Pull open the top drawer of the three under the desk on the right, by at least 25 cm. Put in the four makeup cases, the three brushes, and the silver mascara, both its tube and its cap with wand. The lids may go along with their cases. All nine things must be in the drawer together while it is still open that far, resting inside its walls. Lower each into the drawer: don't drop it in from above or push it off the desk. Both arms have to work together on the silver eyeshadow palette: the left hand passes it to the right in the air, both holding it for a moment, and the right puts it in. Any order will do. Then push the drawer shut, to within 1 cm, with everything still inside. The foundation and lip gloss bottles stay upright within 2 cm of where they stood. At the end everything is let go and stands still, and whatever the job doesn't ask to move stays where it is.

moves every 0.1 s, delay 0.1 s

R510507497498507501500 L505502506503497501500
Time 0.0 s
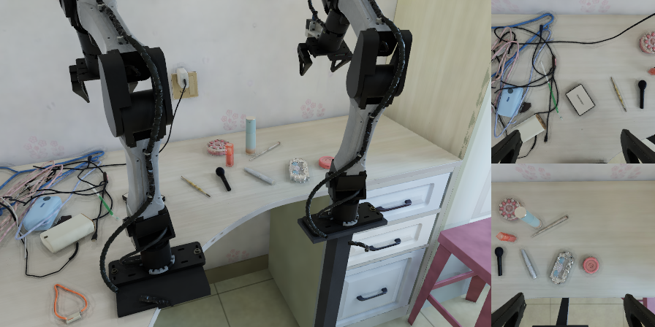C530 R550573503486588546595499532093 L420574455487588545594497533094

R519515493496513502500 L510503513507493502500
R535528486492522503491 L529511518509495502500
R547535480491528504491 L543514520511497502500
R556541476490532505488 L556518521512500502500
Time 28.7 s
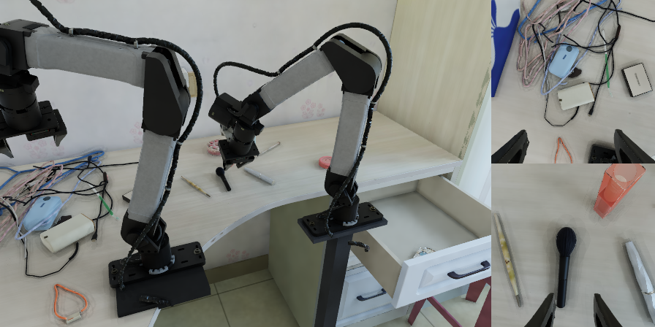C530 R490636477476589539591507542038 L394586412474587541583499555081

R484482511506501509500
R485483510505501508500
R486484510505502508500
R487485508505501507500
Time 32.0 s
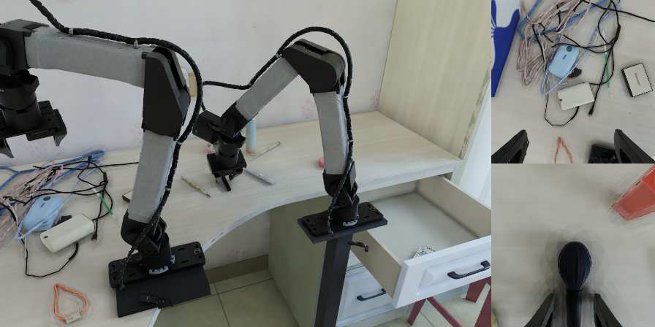C530 R484648480487592537594499535037 L394586412474587541583499555081

R502502499
R502502499
R502502499
R502502499
R501501499
R502501499
R502502499
R501501499
R501501499
R502501499500500499470
R502502499500500499470
R502501500500500499485
R502501500500500499495
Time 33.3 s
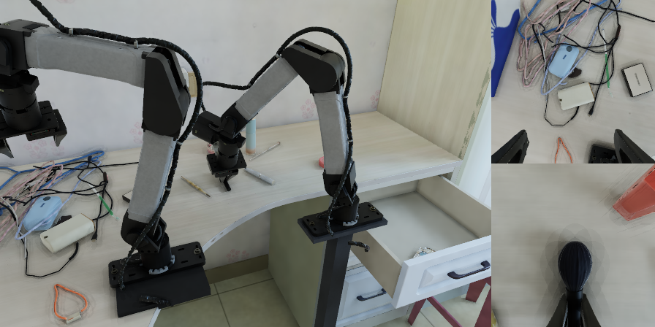C530 R484648480487592538594499535013 L394586412474587541583499555081

R502501500500500499495
R501501500500500499495
R514491494498501496490
R526481488497501493490
R539464484498503495490
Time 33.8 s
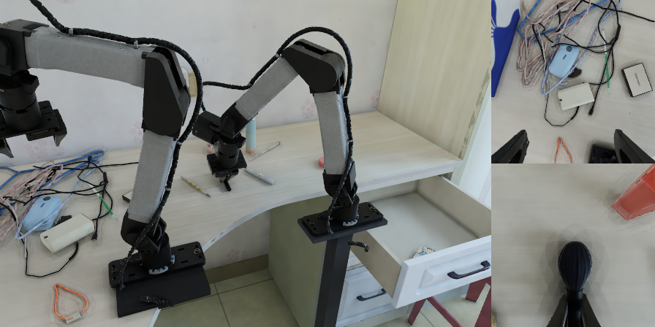C530 R485648480489592537594498534013 L394586412474587541583499555081

R545448484500505500490
R556451493502510504490
R568464501502514503490
R581484507500518500490
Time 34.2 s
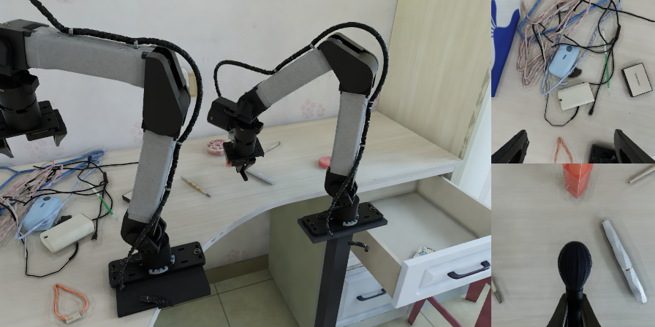C530 R499636475491592537596498530013 L394586412474587541583499555081

R585494509499519498490
R581496506499518499490
R577496503499516500490
R573496499499513502490
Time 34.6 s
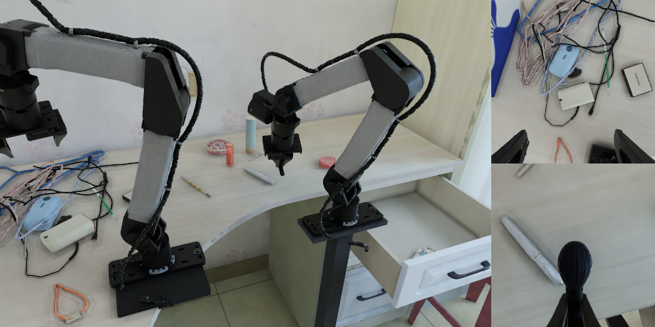C530 R528634479502593538600496504013 L394586412474587541583499555081

R571497496499511502490
R568498493500509503490
R565498492501507503490
R567497492504508503490
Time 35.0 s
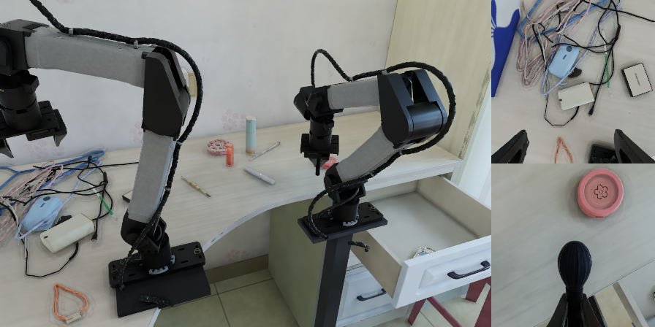C530 R556634478512593536598496479013 L394586412474587541583499555081

R568496493507508502490
R573495491507511499490
R576494492508512497490
R579494491507513497490
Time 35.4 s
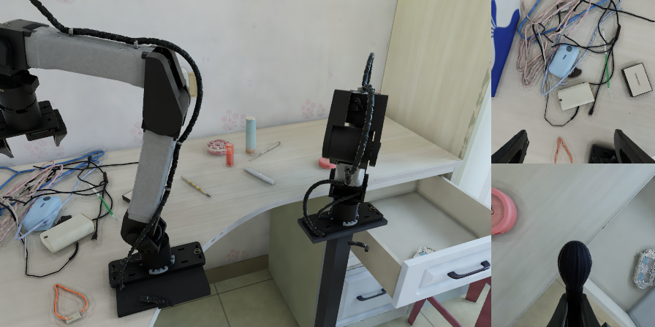C530 R583635471521592532587497450013 L394586412474587541583499555081

R582495491507514496490
R583491493508514495490
R588486495509516492490
R592484495509516490490
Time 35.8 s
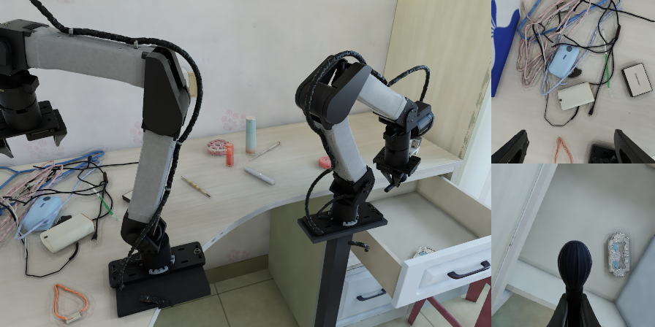C530 R606640461524595521569499428013 L394586412474587541583499555081

R595484492508518490490
R601484492508518487490
R606485491508518485490
R601500492508516483490
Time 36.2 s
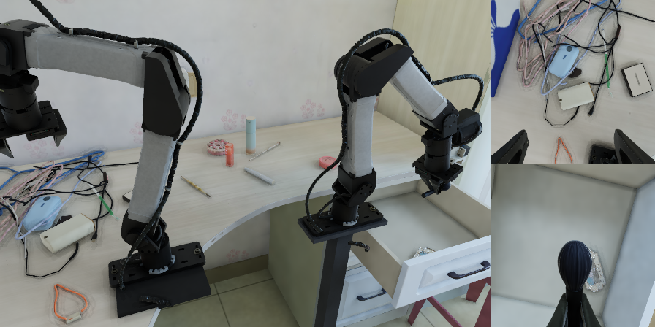C530 R632641455530594516550498414013 L394586412474587541583499555081

R594515493507515483490
R568538497506510486490
R550551500505506488490
R531558502504503490490
